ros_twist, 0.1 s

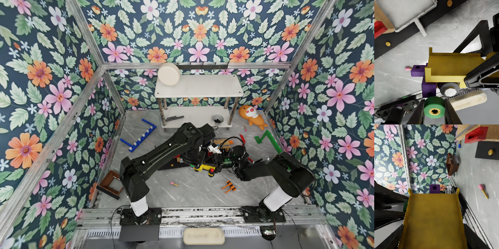R 204 -9 168, -9 99 -5, 4 -4 -100, 68. L 191 48 219, -1 -5 -100, -39 -92 5, 25. Camera -125 84 908, 63 -1 -78, -2 -100 0

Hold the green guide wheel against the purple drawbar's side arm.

right_twist: {linear: {x: -0.005, y: -0.003, z: -0.007}, angular: {x: -0.02, y: 0.05, z: -0.01}}
right_gripper: {position: 0.051}
left_twist: {linear: {x: 0.000, y: 0.000, z: 0.000}, angular: {x: 0.00, y: 0.00, z: 0.00}}
left_gripper: {position: 0.009}
